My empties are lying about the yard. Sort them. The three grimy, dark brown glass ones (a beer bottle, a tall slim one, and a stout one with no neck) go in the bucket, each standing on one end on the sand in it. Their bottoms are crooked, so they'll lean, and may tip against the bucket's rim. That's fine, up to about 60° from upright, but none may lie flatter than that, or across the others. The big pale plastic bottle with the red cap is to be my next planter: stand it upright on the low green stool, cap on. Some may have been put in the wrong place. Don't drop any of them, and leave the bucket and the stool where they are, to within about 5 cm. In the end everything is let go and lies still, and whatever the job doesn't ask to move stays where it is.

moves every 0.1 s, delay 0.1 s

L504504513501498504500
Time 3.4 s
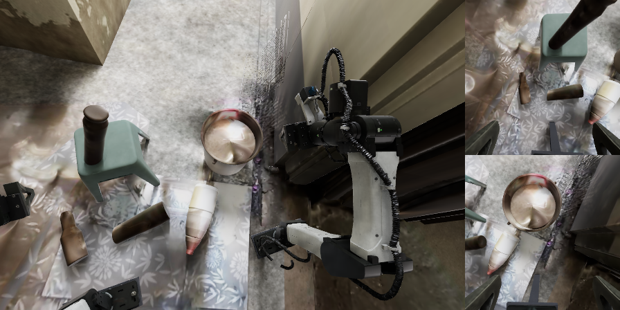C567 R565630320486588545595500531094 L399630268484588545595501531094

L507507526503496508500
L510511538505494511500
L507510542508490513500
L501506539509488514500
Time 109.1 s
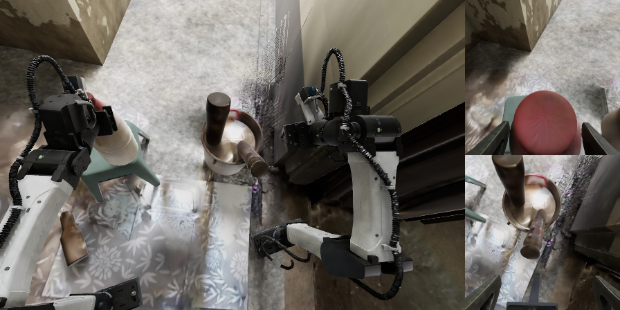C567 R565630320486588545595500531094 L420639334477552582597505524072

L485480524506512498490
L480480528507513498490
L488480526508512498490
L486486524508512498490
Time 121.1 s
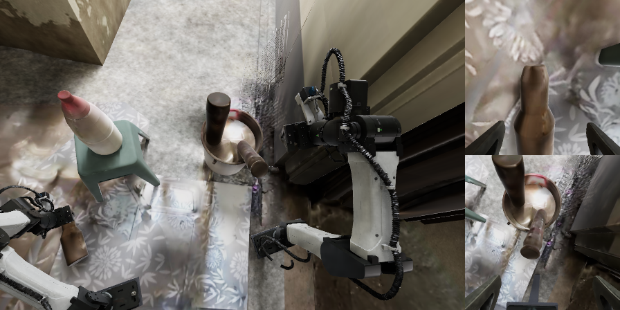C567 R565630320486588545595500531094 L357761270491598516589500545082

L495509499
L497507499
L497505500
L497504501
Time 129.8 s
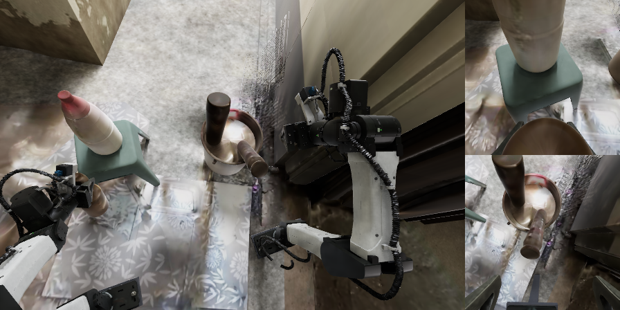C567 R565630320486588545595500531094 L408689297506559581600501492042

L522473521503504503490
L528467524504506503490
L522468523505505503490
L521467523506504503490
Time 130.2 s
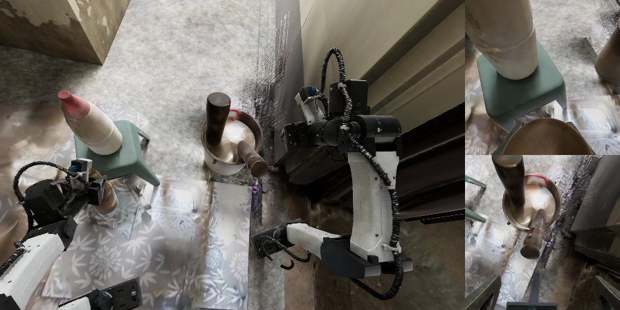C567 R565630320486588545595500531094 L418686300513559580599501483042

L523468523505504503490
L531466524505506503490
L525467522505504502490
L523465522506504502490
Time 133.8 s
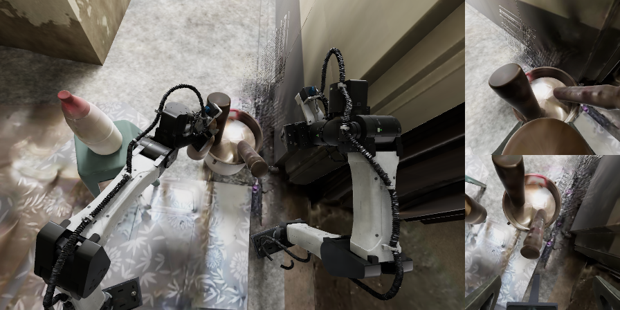C567 R565630320486588545595500531094 L511654337565549558564507423042

L543491514508509499490
L550493518508510498490
L542493514508509498490
L540500513508509498490
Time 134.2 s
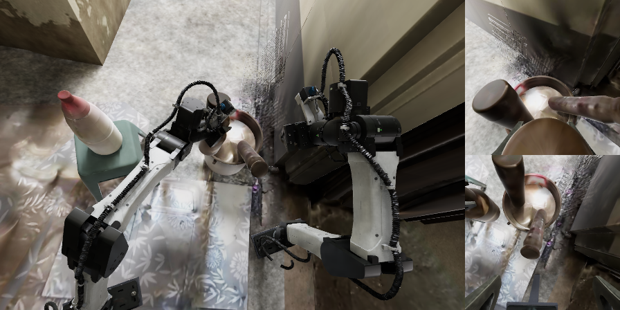C567 R565630320486588545595500531094 L522656340570547554558508419042

L537506513508509498490
L541510518510509498490
L533505514510507498490
L526511510510506498490
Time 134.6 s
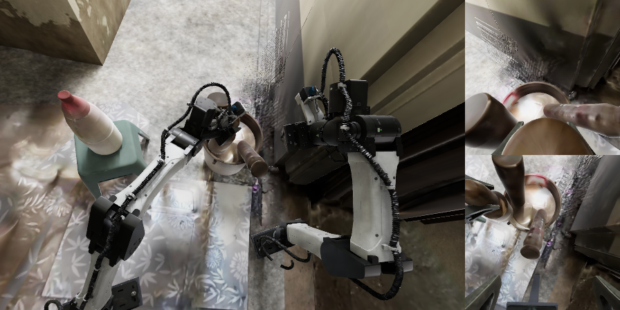C567 R565630320486588545595500531094 L530664344573548549552508415042

L521514507510505497490
L519517509511504496490
L517516510511503496490
L515521508509503497490
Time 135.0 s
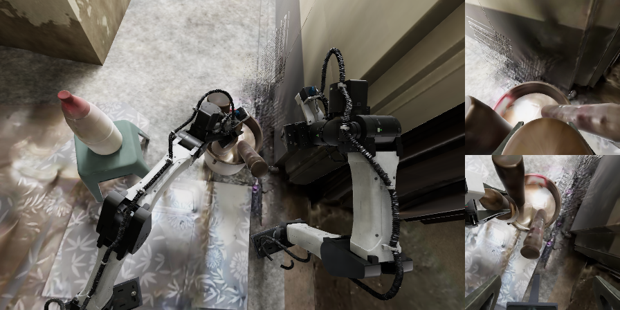C567 R565630320486588545595500531094 L532670344574546548550509414042

L514520506509502498490
L514515505510502497490
L513510506510502497490
L514506507510502497490
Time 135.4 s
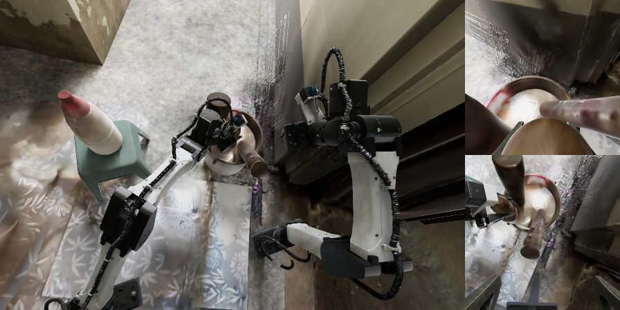C567 R565630320486588545595500531094 L532679344574547547550508414042

L514503506510502497490
L513502505510502497490
L513504505509502497490
L513505505508502498490
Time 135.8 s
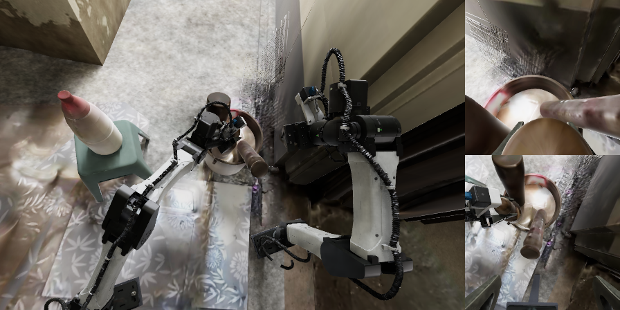C567 R565630320486588545595500531094 L532682345575546548550509414042

L513505505508502498490
L512503504508502498490
L512501504508502498490
L512501503508502498490
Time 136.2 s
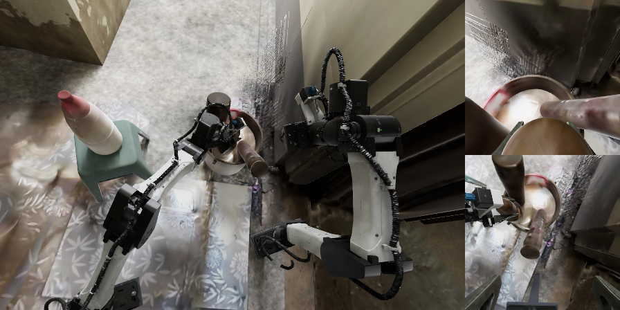C567 R565630320486588545595500531094 L532683345575545548550509414042

L512501503507502498490
L512501503507502498490
L511501503507502499490
L510501502506502499490
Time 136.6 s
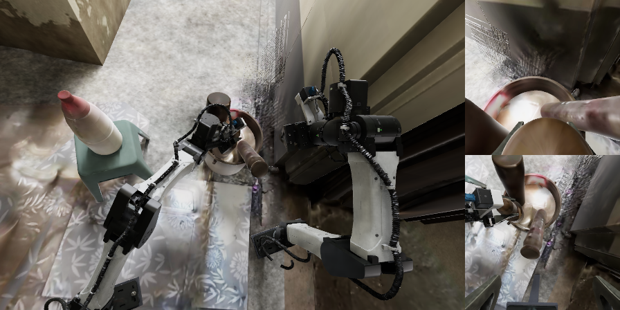C567 R565630320486588545595500531094 L533682345576543549550511414042

L507502502504501500490
L504496503503500499490
L501489504503499499490
L499486504503499498490
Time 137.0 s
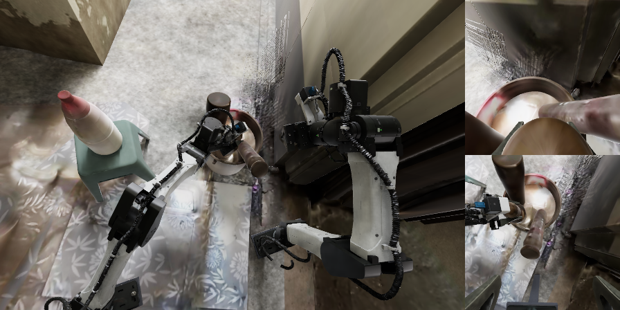C567 R565630320486588545595500531094 L536687345576543548548513413042

L499487504503499498490
L500487504503499498490
L499489503
L499490503
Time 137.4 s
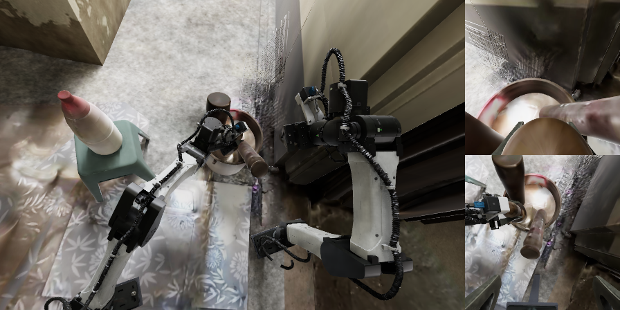C567 R565630320486588545595500531094 L536686345577542549548513413042

L499491502
L499492502
L499492502
L501501503
L503507503500499499490
L504513503
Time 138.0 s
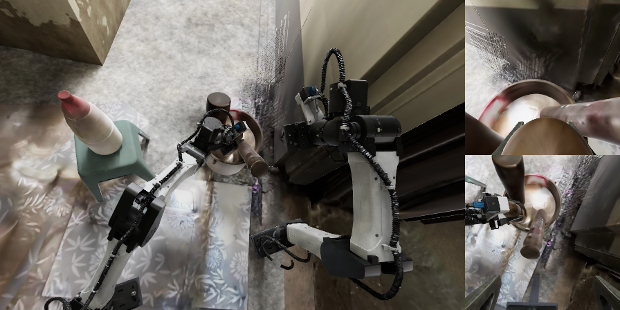C567 R565630320486588545595500531094 L536685345577541549548514413042

L503514503
L504519502
L504524501
L505528501497500501490
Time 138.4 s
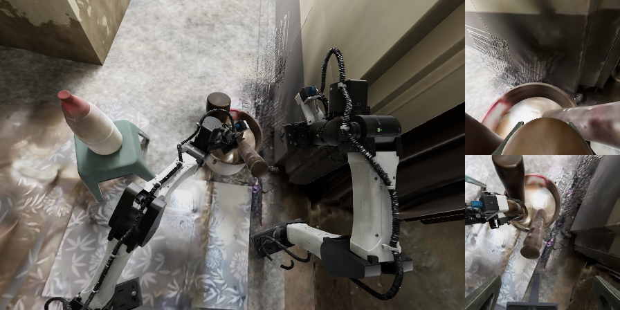C567 R565630320486588545595500531094 L536684346577539550548515414042

L505530501497500501490
L505529500497500501490
L504527499497500501490
L504524499
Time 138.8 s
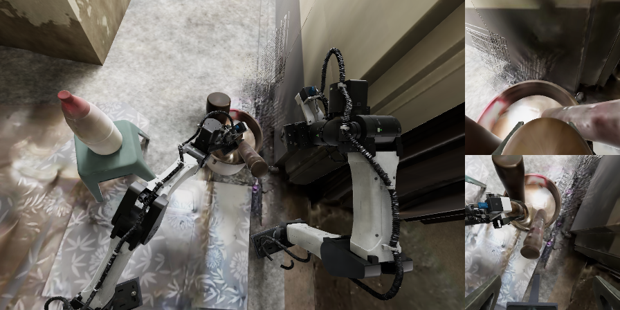C567 R565630320486588545595500531094 L536688346577540550548515414042

L504521499
L504519499
L504519499
L504519499
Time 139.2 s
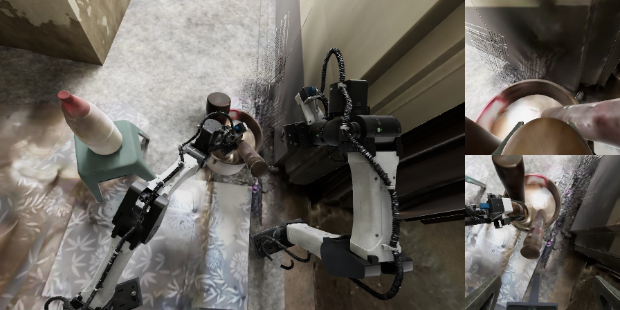C567 R565630320486588545595500531094 L537689347577540550548515414042

L504519498
L504519498
L503517498
L502512498
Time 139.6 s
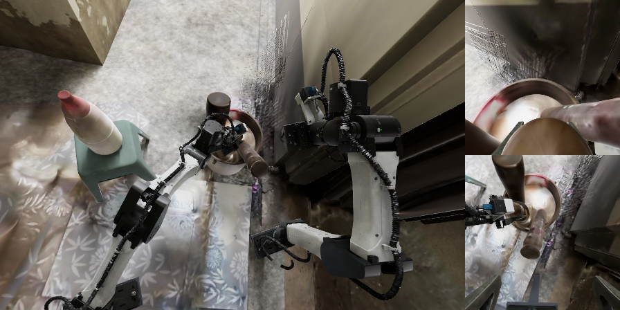C567 R565630320486588545595500531094 L537693346577541549548514413042

L501504499
L500498501
L499495501
L499497501
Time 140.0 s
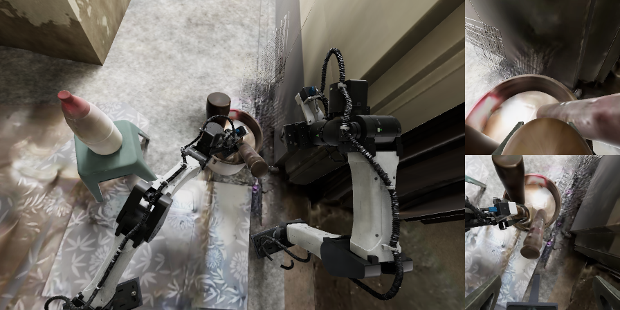C567 R565630320486588545595500531094 L538694346577541549548513413042

hold
hold
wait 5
L499499500500500500540
L499499500500500500540
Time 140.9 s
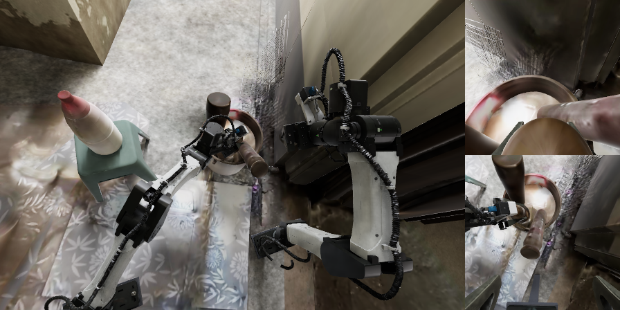C567 R565630320486588545595500531094 L538694346577541549548514413046

L499499500500500500540
L496511495496500503515
L495518493494500504510
L495518493493500504500
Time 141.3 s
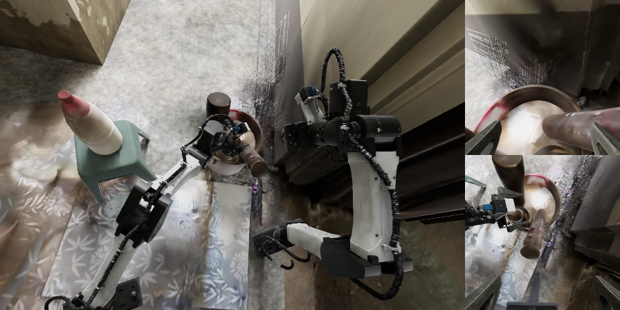C567 R565630320486588545595500531094 L539689348578535551549517414093

L496518493493500504500
L496517493494500504500
L497515494495500503500
L489504491497500502500
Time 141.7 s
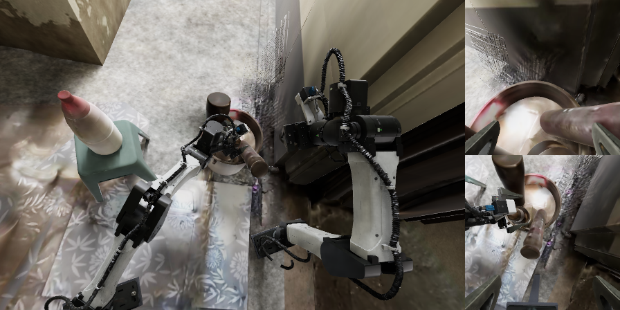C567 R565630320486588545595500531094 L538692347577540550548514414093

L482492488
L472476482
L467461481503501498500
L458451480506501497500
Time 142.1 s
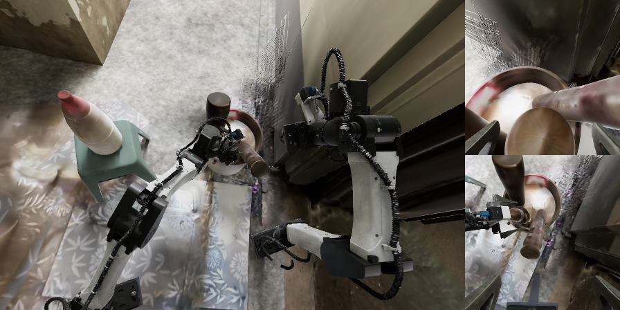C567 R565630320486588545595500531094 L531692338575547547548510413093

L455447479507502496500
L471462487507502497500
L489477496507503497500
L503494501505504498500
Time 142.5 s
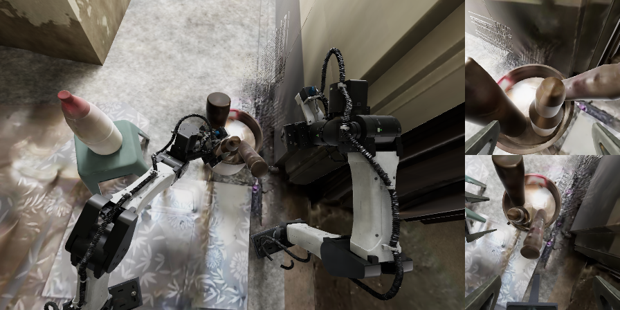C567 R565630320486588545595500531094 L517676334575543551551512415093

L506506499502504499500
L505507499502503499500
L505507500502503499500
L504507500502503499500
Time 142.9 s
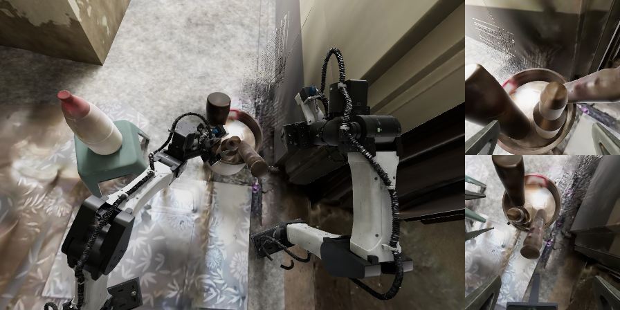C567 R565630320486588545595500531094 L517676334576542550550513414093

L504507501
L503509501
L501511501
L500511500
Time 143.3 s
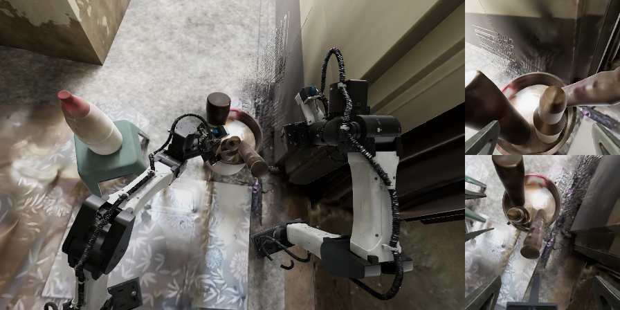C567 R565630320486588545595500531094 L518676334577540549548514413093

L500506500
hold
hold
hold
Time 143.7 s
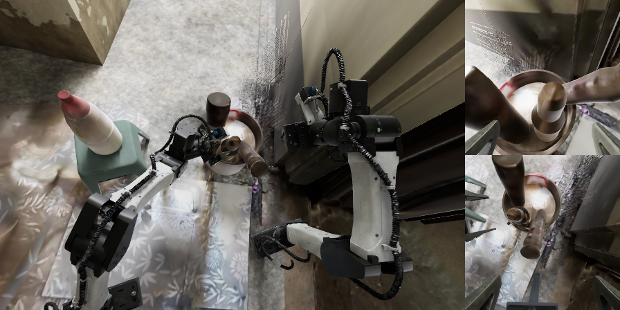C567 R565630320486588545595500531094 L518678334577540549548514413093

hold
hold
hold
hold
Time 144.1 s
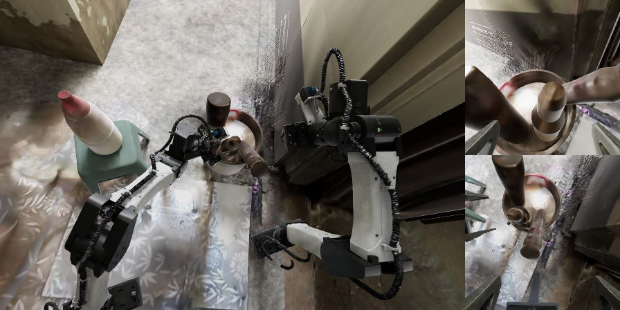C567 R565630320486588545595500531094 L518678334577540549548514413093

hold
hold
hold
hold
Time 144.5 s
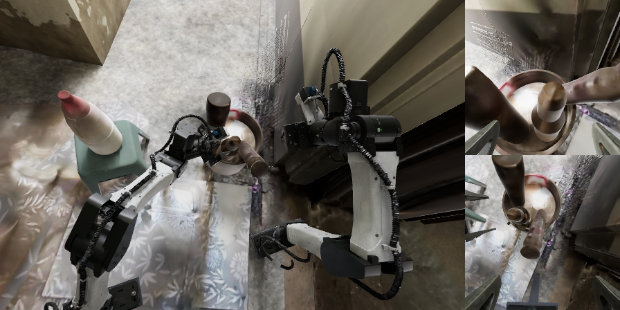C567 R565630320486588545595500531094 L518678334577540549548514413093

hold
hold
hold
hold
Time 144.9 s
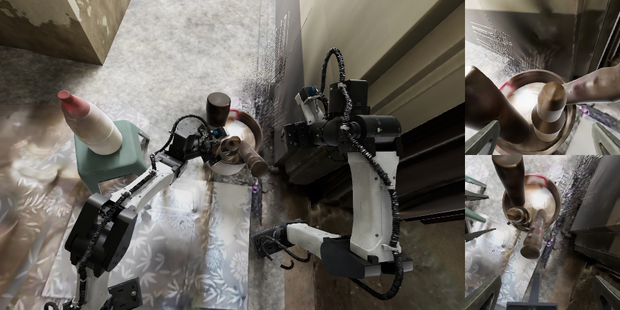C567 R565630320486588545595500531094 L518678334577540549548514413093

done
